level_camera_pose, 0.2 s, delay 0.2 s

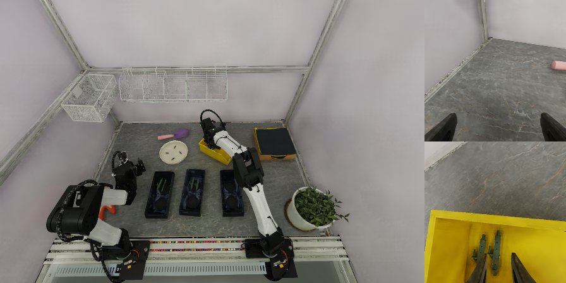R 15 821 660, 10 84 53, 88 17 -44, 28. L -434 781 493, -39 31 87, 92 3 40, 92. Camera 877, -1 78 63, 100 1 0
R504705415510584553588517456028 L391695373461531587592503540092

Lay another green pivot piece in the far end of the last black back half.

R504705415510584553588518456028
